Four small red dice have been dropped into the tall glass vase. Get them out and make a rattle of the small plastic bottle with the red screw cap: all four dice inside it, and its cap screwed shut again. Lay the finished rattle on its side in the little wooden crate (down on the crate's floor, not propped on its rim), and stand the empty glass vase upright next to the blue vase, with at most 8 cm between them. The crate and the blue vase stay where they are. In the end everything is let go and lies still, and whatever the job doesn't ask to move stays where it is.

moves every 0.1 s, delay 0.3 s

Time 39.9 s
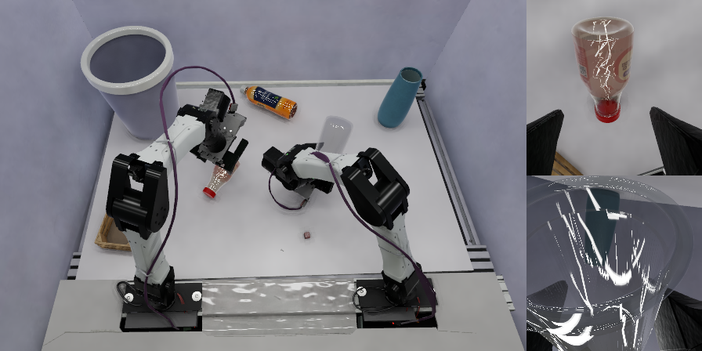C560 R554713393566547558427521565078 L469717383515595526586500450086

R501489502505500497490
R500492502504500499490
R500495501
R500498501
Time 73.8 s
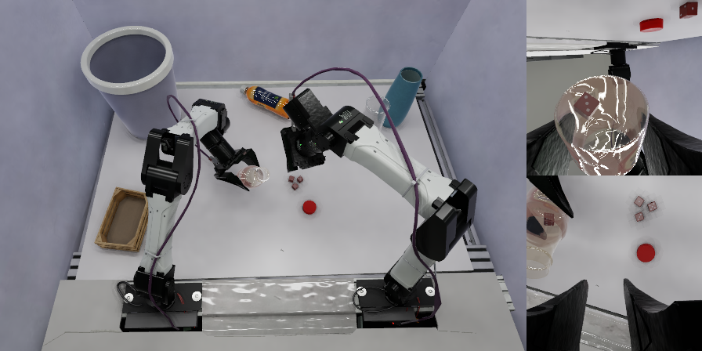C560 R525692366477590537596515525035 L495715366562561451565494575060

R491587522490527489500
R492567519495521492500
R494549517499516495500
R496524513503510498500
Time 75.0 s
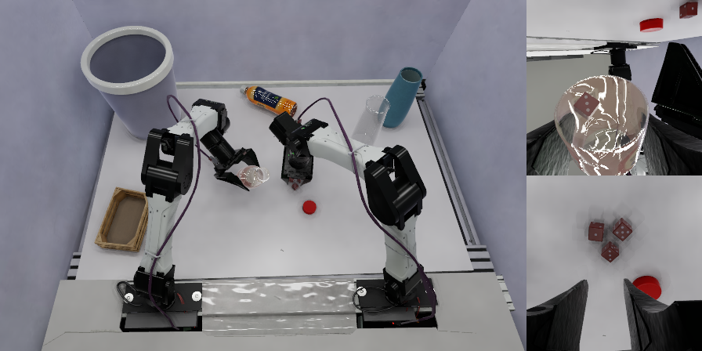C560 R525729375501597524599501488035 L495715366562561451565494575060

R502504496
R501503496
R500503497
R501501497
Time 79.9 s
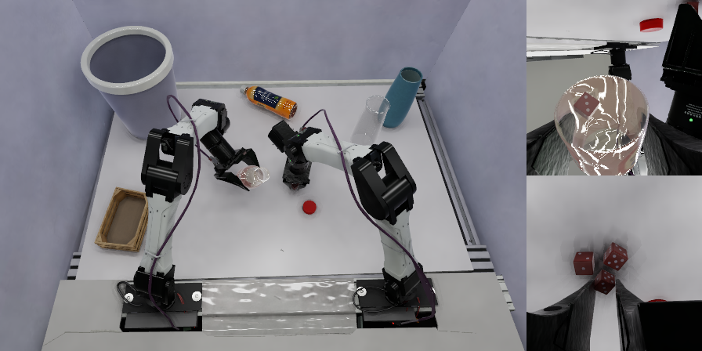C560 R526740377508597524597498475019 L495715366562561451565494575060

R500473490500499501490
R501456483502497504490
R500440477504495507490
R499424470507491512490
R501420461507488514490
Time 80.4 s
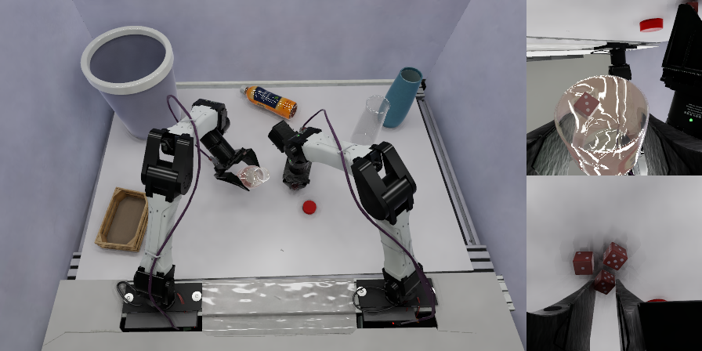C560 R527739376508597523597498475019 L495715366562561451565494575060

R497421459506486516490
R491423461505484516490
R478424470505483516490
R468423477505482516490
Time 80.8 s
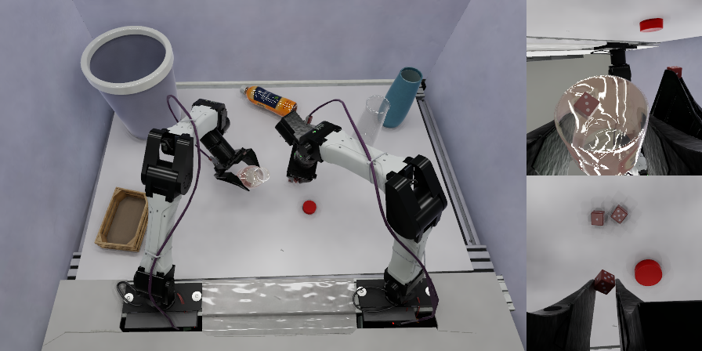C560 R526714370493593535598514483019 L495715366562561451565494575060

R459427483505484516490
R456436481505485515490
R459465475501489509490
R460489471499493505490
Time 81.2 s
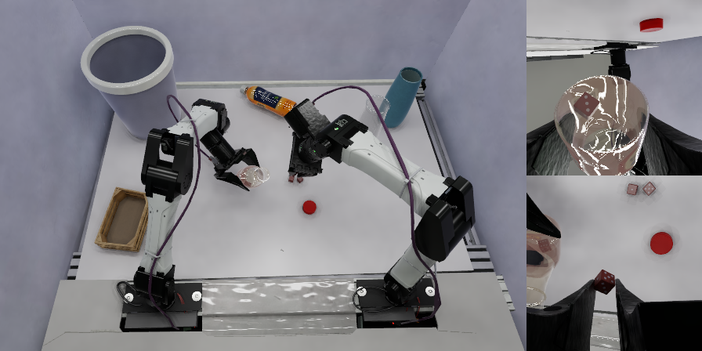C560 R518691365473588540595530498019 L495715366562561451565494575060

R470508481497497502490
R480516493497500501490
R490513505
R494510508500503502490
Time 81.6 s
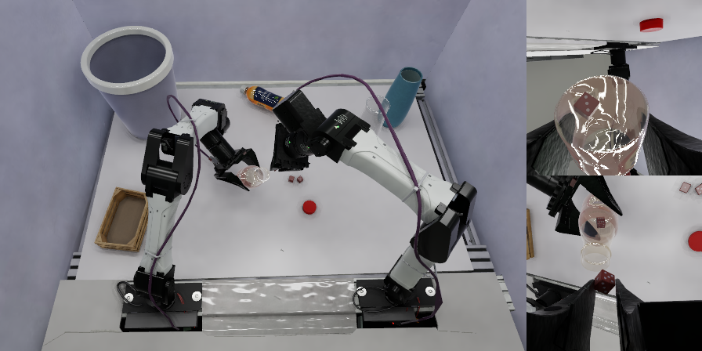C560 R505683357462584538592537510019 L495715366562561451565494575060

R495509508
R495509507
R496508507
R497506506
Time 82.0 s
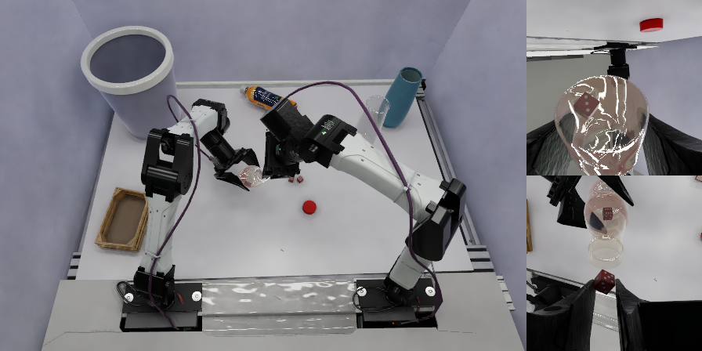C560 R503686357462585537592537510019 L495715366562561451565494575060

R498505505
R499505505
R499504505
R499504504
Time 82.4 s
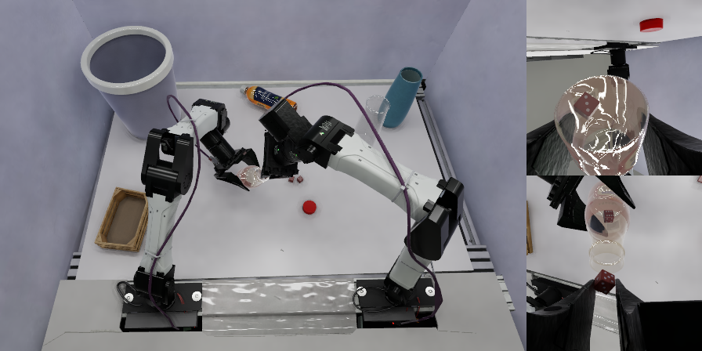C560 R502687357462584537592537510019 L495715366562561451565494575060

R499502502
hold
hold
hold
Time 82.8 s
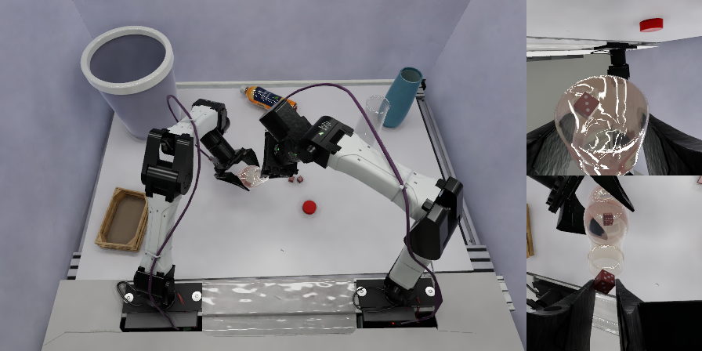C560 R502688358462584538592538509019 L495715366562561451565494575060

hold
R500500500500500499518
R500500499500500499518
R505494497500500499515
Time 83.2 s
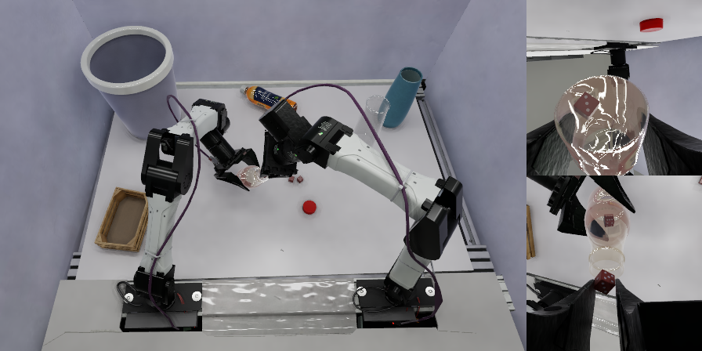C560 R502688358461584538592538508019 L495715366562561451565494575060

R509488493
R519487493500498499500
R530487492
R545495494506491497500
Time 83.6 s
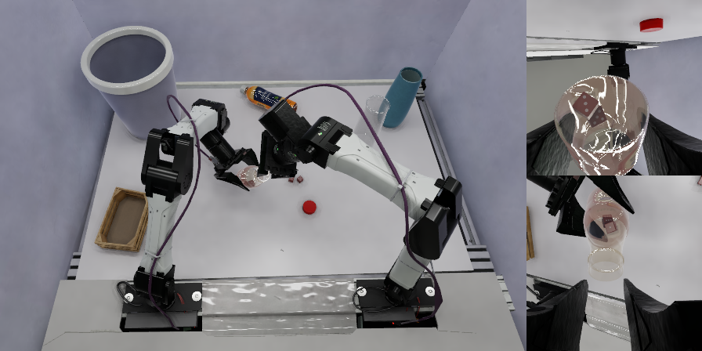C560 R502688359462584538592538508035 L495715366562561451565494575060

R555505494511483495500
R555517497516475493500
R548522504520469493500
R535533517522467493500
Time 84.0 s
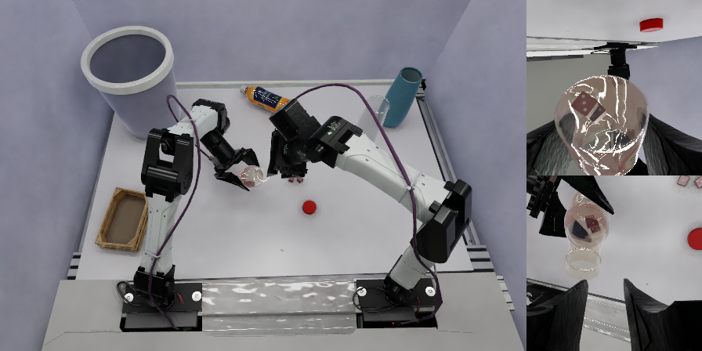C560 R514691359467586539594533509035 L495715366562561451565494575060

R525541526522466493500
R513548537522466494500
R506552543523467496500
R498550546522469497500
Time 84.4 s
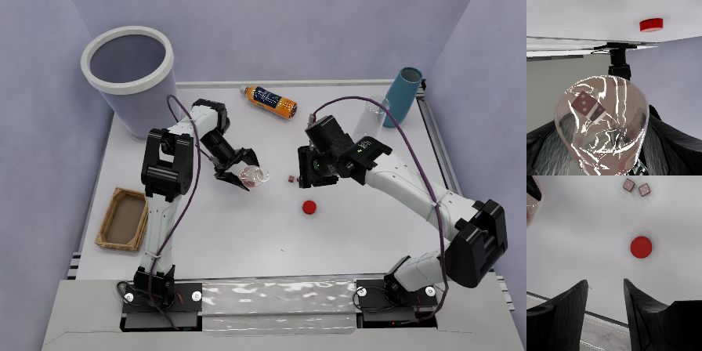C560 R532705361468585542593519533035 L495715366562561451565494575060

R495549545521471498500
R487533540518477500500
R482518534516481502500
R480501525512486504500
